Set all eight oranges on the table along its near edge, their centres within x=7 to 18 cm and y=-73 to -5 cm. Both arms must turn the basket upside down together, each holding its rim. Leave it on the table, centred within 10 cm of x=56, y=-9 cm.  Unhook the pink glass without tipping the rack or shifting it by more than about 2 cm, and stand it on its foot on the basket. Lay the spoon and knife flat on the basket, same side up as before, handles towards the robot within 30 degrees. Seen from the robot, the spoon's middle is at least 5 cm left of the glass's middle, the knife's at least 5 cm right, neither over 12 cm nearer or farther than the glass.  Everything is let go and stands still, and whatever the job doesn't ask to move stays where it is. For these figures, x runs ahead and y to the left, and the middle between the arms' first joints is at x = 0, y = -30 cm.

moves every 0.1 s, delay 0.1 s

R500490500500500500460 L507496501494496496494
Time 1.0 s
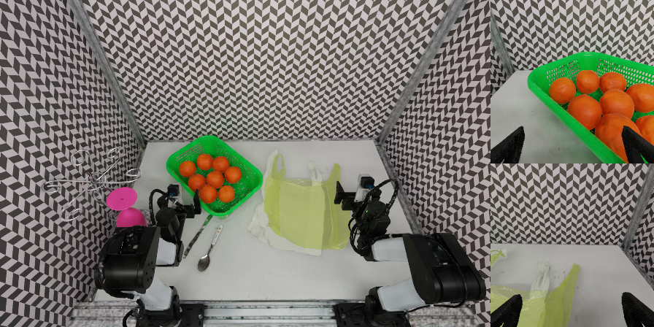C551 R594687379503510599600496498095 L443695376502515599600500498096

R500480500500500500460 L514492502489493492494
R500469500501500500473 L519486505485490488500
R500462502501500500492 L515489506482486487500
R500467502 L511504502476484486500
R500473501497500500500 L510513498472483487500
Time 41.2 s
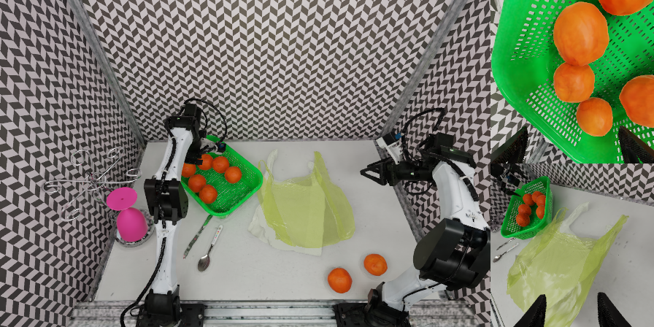C551 R595662373433557547572535560048 L453693418501594534492534406089

R483520539499505491460 L506509500
R477529555499507487473 L506509500498501498500
R477534564499509485493 L506509500498501498500
R484535568500513484500 L506509500498501498500
R487531571502514483500 L506509500498501498500
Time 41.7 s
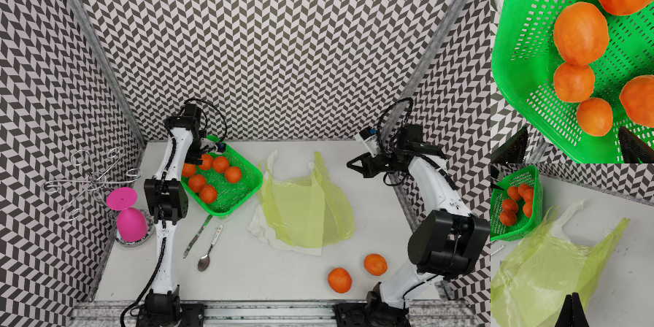C551 R584674388441568544577529557000 L453693418501594534492534406089

R487524573504514482500 L506509500498501498500
R486520573505514482500 L505508500
R486523571505514482500 L504508500
R486526568504514483500 L503505500
R490528561504515483500 L503502500
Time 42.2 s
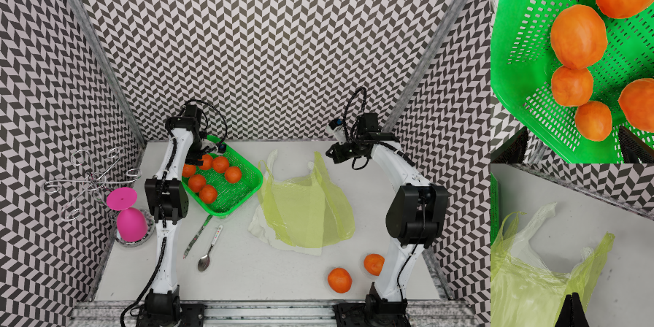C551 R576685411459577549585514550000 L453695418502595533492533406089

R493528555504516482500 L502501500
R498527545504517482500 L502502500
R500524541505517482500 L502501500
R502525535504518482500 L502501500
R503526534504518482500 L502502500
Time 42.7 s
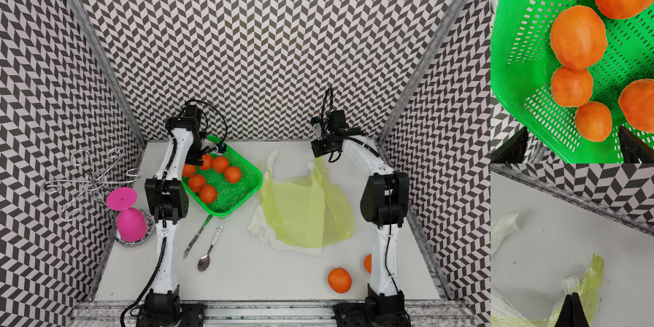C551 R571699430485583554593493536000 L453695418502595533492533406089

R504528531504518483500 L502501500
R504531529503518482500 L502502500
R506521519502514487500 L502501500
R507510510502510491500 L502501500
R508501500501507494500 L502501500
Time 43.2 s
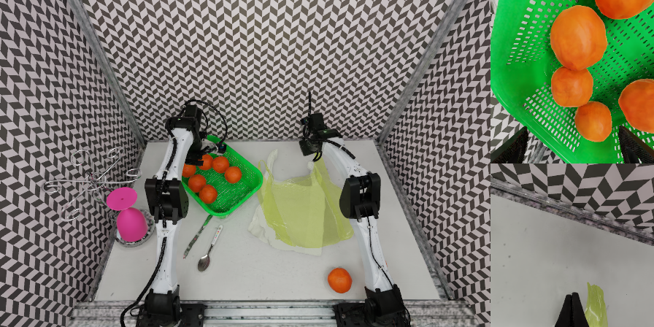C551 R570709439505582556595478524000 L453695418502595533492533406089

R506494503503505496500 L502501500
R504494504503504497500 L502501500
R502494504503504498500 L502501500
R502494504503503498500 L502502500
R501494505504503498500 L502502500
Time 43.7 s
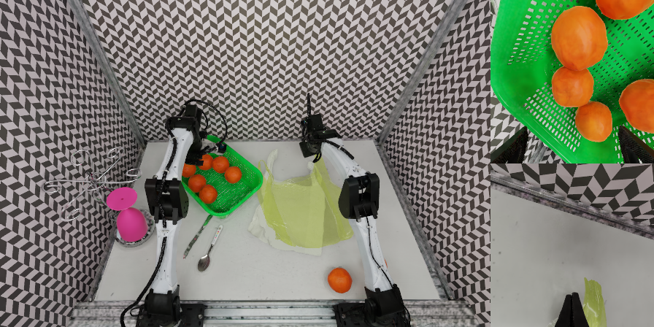C551 R571710438508583555595476521000 L453695418502594533492533406089

R501495505503503498500 L502502500
R501496504503503498500 L501501499
R501495505503503498500
R501497504503503498500
R501497505503503498500
